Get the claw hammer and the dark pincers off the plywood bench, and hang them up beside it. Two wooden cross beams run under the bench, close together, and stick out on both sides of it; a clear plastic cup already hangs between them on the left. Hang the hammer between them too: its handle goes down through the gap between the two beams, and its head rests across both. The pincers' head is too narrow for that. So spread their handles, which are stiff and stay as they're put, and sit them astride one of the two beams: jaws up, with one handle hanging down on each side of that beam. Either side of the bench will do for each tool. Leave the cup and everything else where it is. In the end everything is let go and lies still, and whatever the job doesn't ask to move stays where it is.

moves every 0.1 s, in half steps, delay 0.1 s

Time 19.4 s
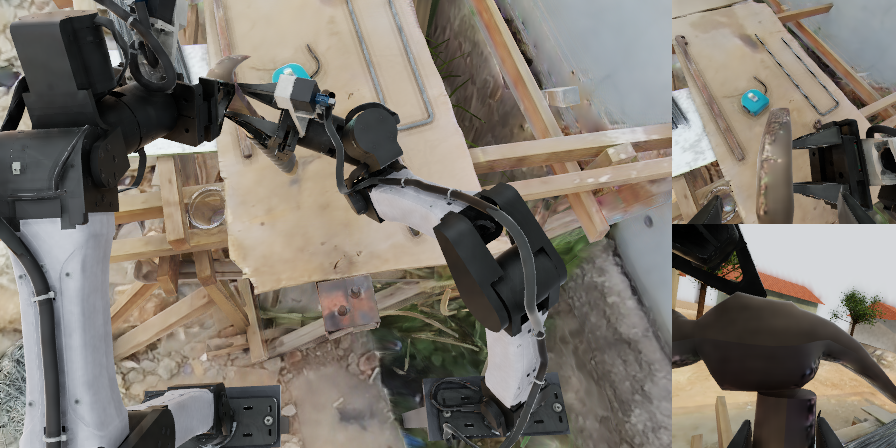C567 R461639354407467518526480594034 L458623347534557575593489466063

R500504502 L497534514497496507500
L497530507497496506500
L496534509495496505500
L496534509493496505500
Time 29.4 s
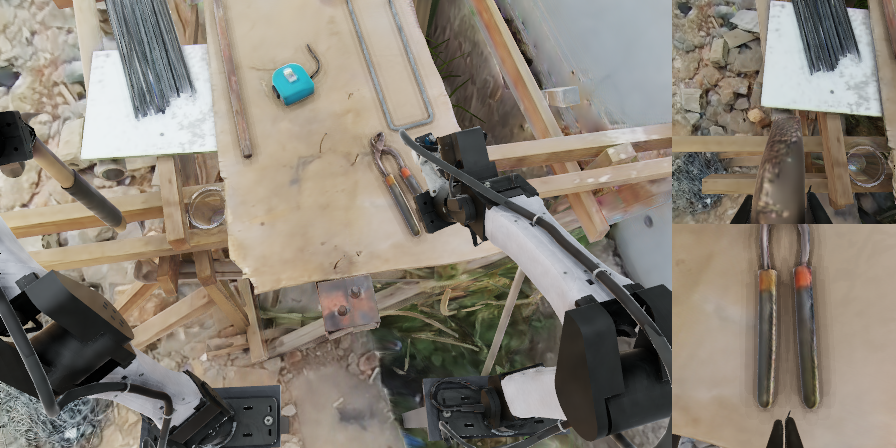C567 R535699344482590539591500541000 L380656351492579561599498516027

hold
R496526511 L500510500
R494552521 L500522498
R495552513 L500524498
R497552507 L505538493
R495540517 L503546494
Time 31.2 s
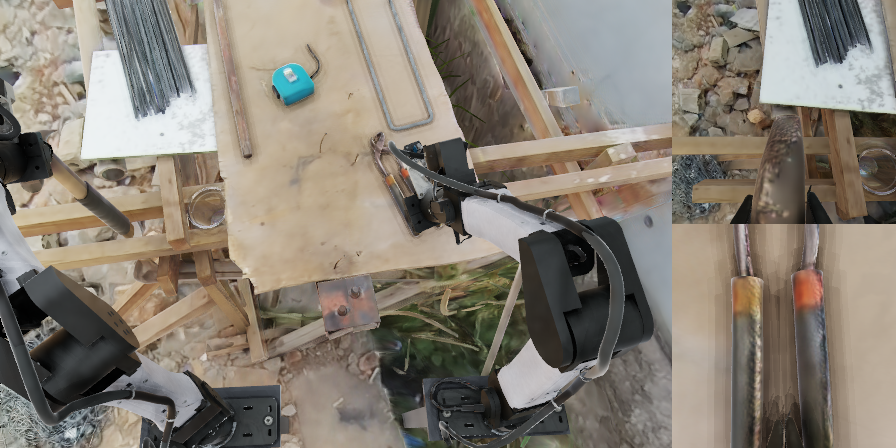C567 R533717351482590539591500541000 L380669351491578561599498516027

R498504502 L505514495
R498502502 L503510494
R498502502 L503510494
R498502502 L503510494
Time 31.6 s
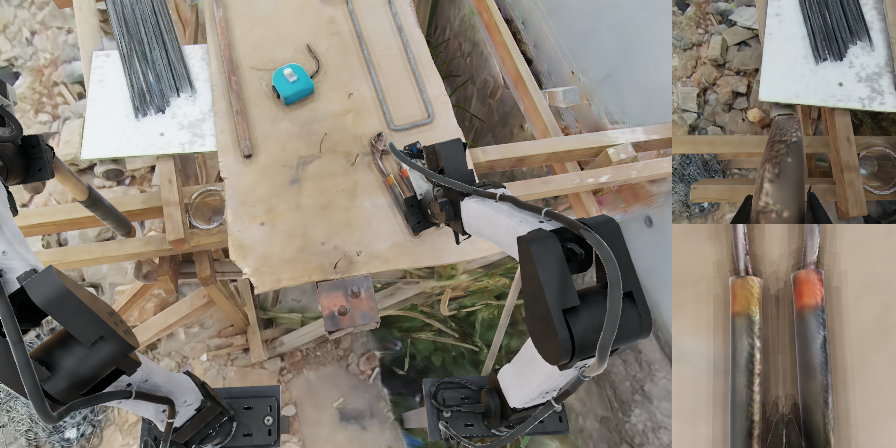C567 R533717351482590539591500541000 L380670351491579561599498516027

L503508496
L503508496
L503508496
L500506498
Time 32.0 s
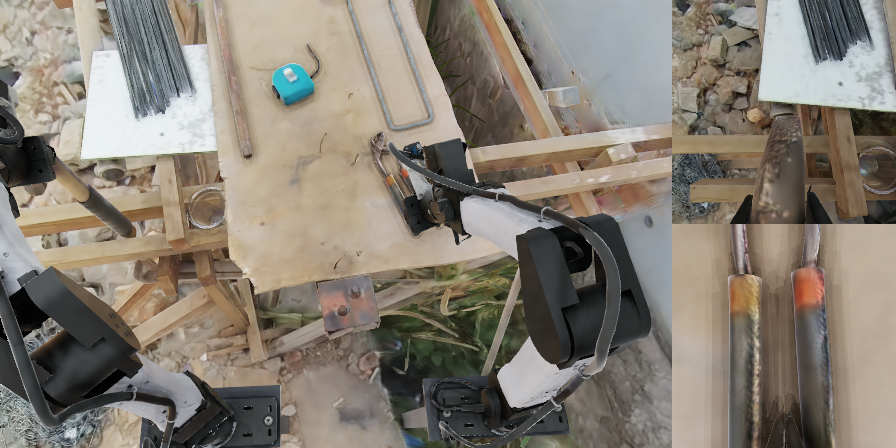C567 R533717351482590539591500541000 L380670351491578561599498516027

L500504498
L500504498
L500504498
L500504498
L500504498
L500504498
L500504500
L500504500
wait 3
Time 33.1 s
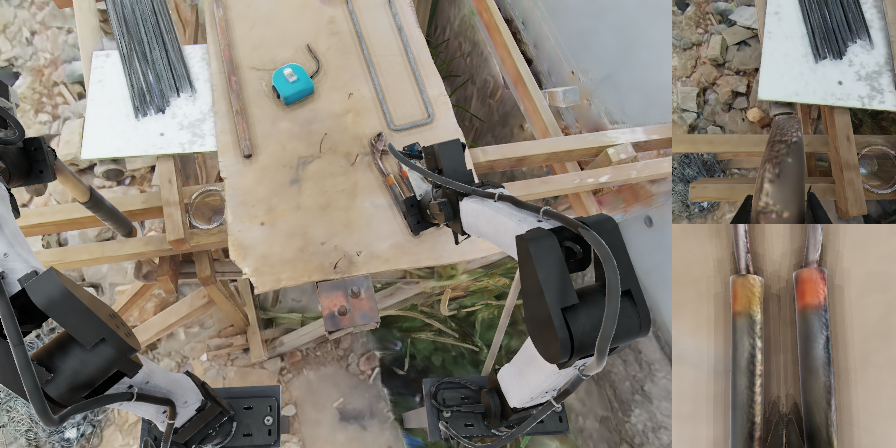C567 R532717351482590539591500541000 L381670351492579561599498516027

hold
R500498502500500500514 L500518500
R500496502500500500512 L500534500
R500496502500500502526 L500562498502500500490
R500496502500500500518 L500576498
R500498502500500500509 L500556498
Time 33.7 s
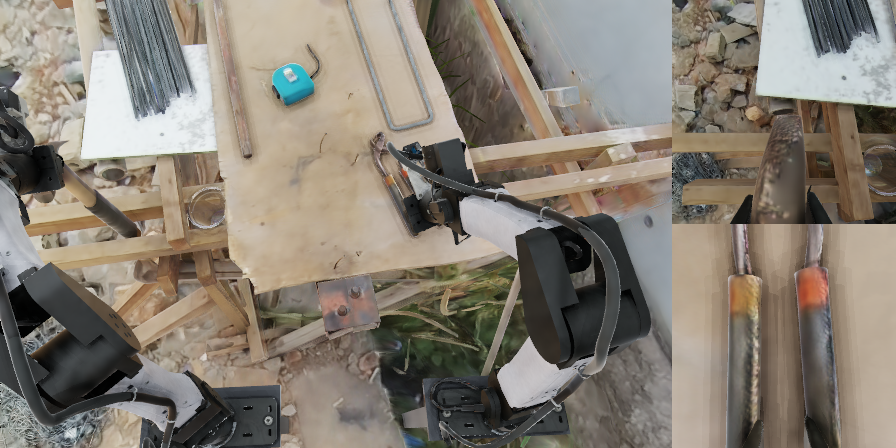C567 R532717351482590539591500541029 L381680350492579561599498516027

R500498500500500500523 L500550498
R500498500500500500523 L498558502506500501490
R500500500500500500511 L498552500
R500502498500500502523 L500560498
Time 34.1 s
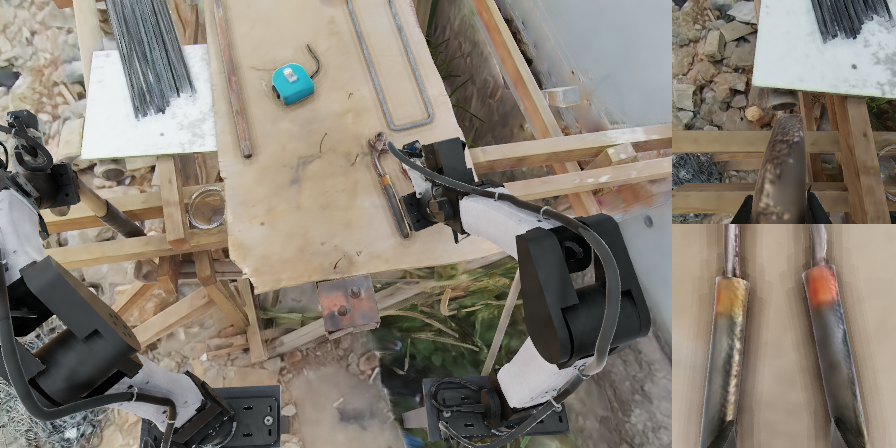C567 R532717352482590540591500541051 L381690349491578561599498517027

R500502498498500502523 L499570506506500499490
R501502496498500500511 L499562506
R501504496498500500519 L504580501
R501504496498500500518 L502592502
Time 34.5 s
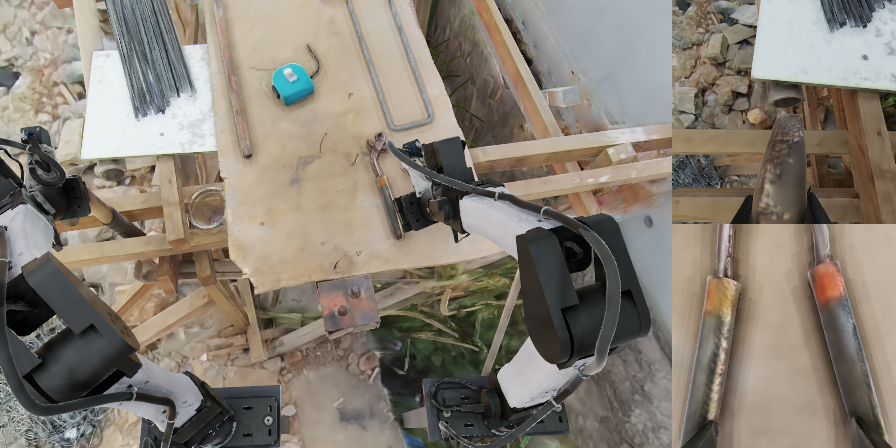C567 R532716352482590540591500541083 L381697349489576564599500517027

R501504494498500500509 L501580504
R502506492 L506590499500502492490
R502506492 L506592503
R502506492 L503578505
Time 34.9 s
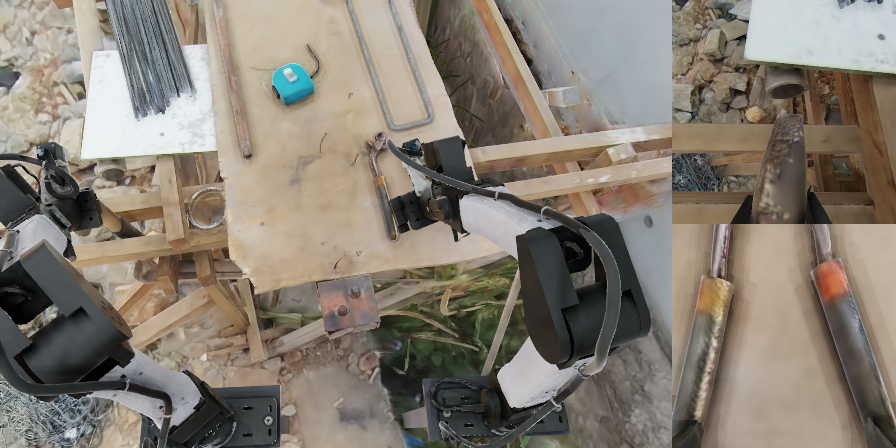C567 R532716352482590540591500541090 L380708350488575565599501517027

R502490492498500500474 L508588500499502494490
R503476494498500500474 L508592502503502494490
R500456522504490501481 L507592503505502495490
R498434555509482504493 L512594500505502493490
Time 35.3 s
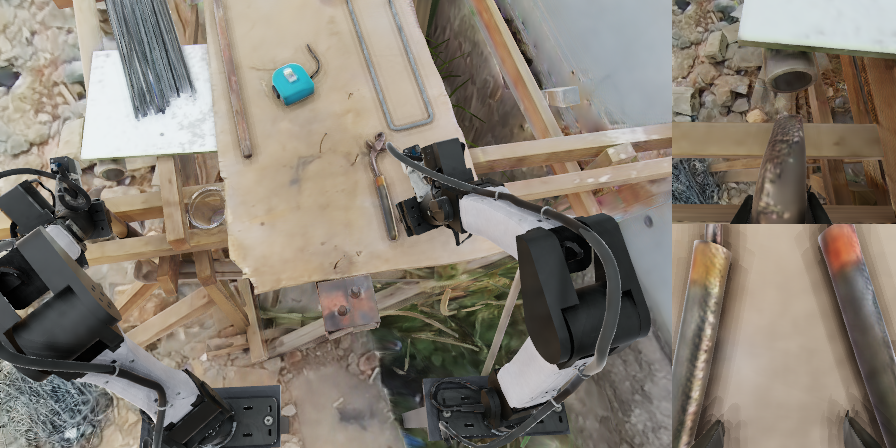C567 R533718348484593532591501541061 L379720350487574566598501517027

R492432592515468507490 L512578502505502493490
R497452609515460507493 L511566504506502491490
R498480585509462504500 L511548504505502493490
R496490573509460504500 L511538504505502493490
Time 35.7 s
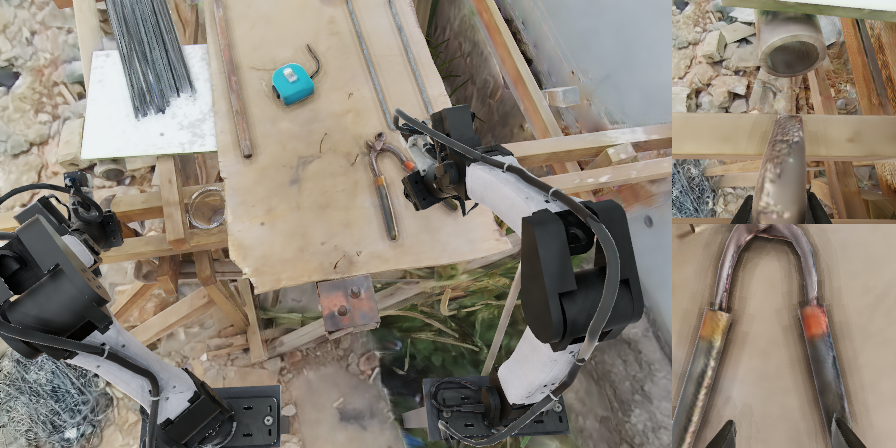C567 R533712361478592532585502553052 L379729350487572568598501518027

R493488568509462504500 L511532504505504493490
R495486568511466504500 L511530504505504493490
R496496550511474504500 L511526504505504493490
R497502534511482504500 L513522505503504494490
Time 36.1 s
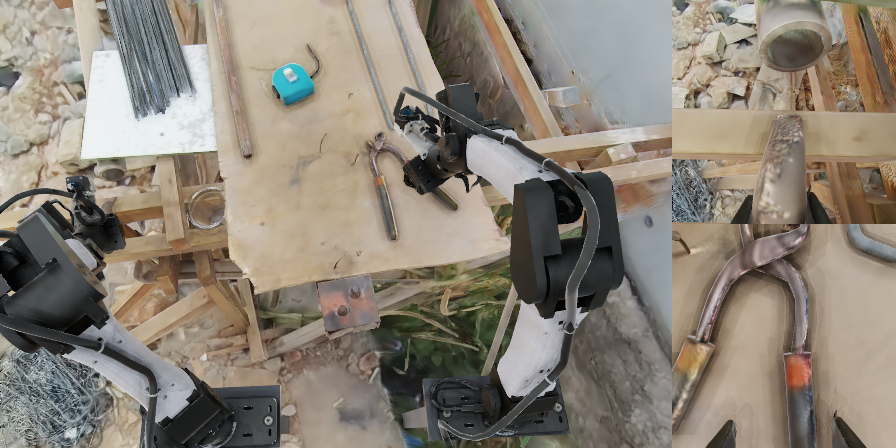C567 R533713368472592528576503565052 L379731350487572569598500518027

R499506526509490504500 L513518505503504494490
R499504526509492504500 L513518505503504494490
R500502522507494503500 L513518505503504494490
R502502521507496503500 L513518505503504494490
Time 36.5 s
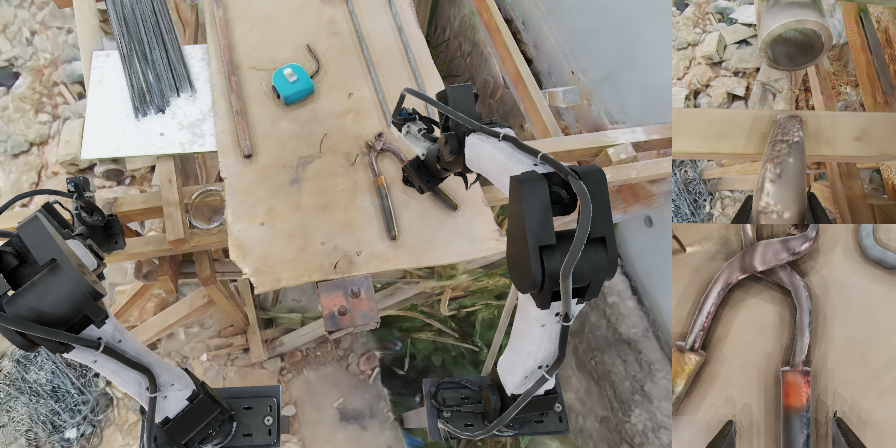C567 R533716369471592527573503568052 L379731350487571569598500518027

R502502521507498503500 L513514505503504494490
R502506519507498503500 L511508504503504494490
R503506515506498503500 L509508504501504494490
R504504511 L509508504
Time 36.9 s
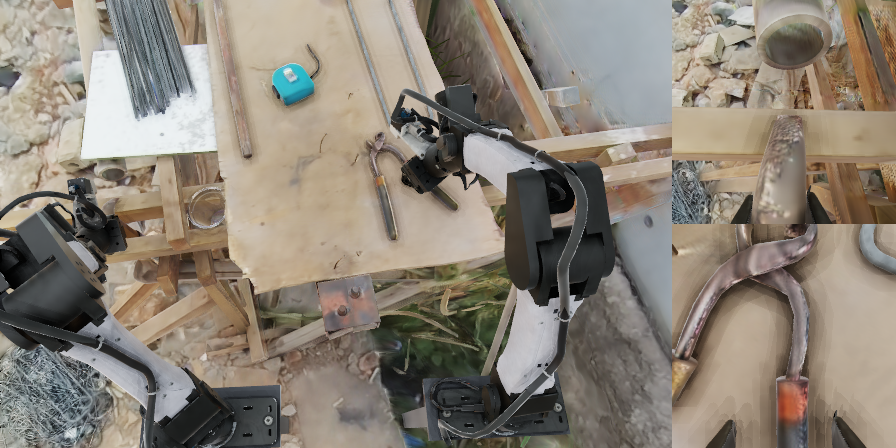C567 R532718371471591529573502568052 L379732350488571570598500517027

R504502509 L507508503
R504500509 L506508501
R504500509 L506508501
R503500505 L506508501
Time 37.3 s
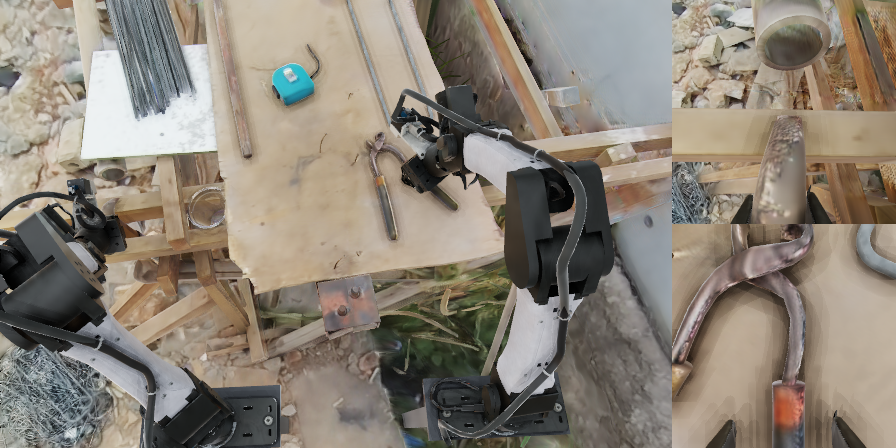C567 R533718371470591530573502568052 L379732350488570570599499517027

L506508501
L506506501
L506506501
L506506501
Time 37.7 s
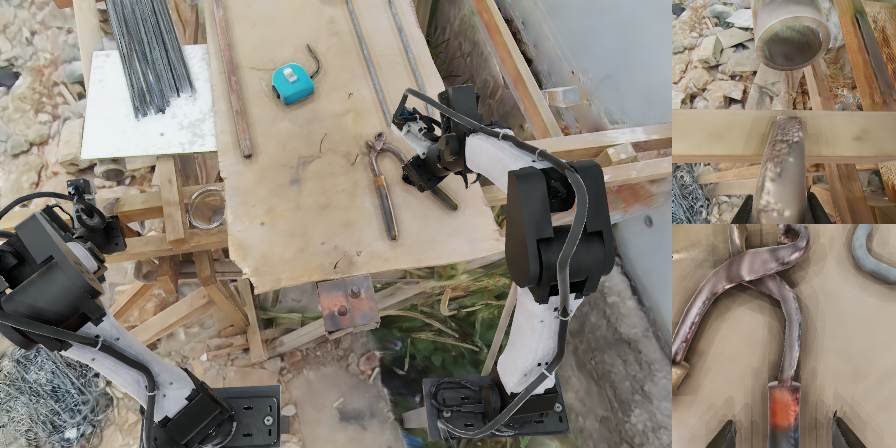C567 R533718372469590530572502569052 L379732350489570570599499516027

L506506501
L506506501
L506506499
L506504499
L506504499
L506506499
L506504499
R500502500500500500460 L506504499498498498534
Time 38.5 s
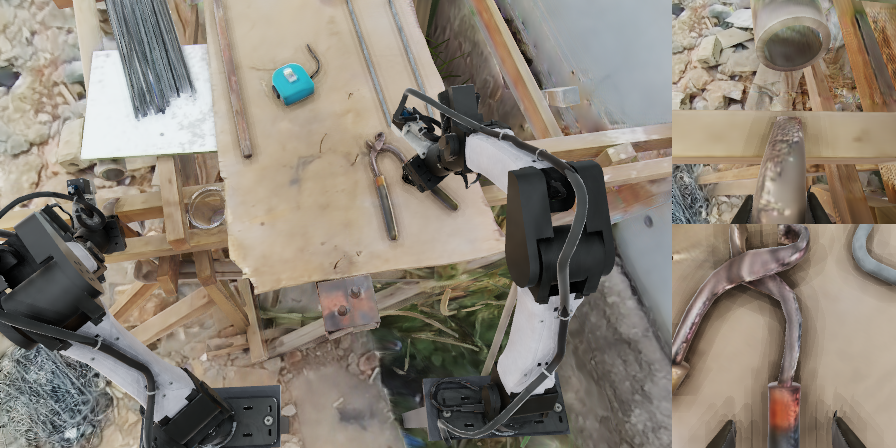C567 R533718372469590530572502569052 L379732350489570570599499516027

R500502500500500500460 L506504499498498498534
R500502500500500500470 L503506496498498502526
R500502500500500500482 L481508484494494509500
R500500500500500500482 L476508479492492511500
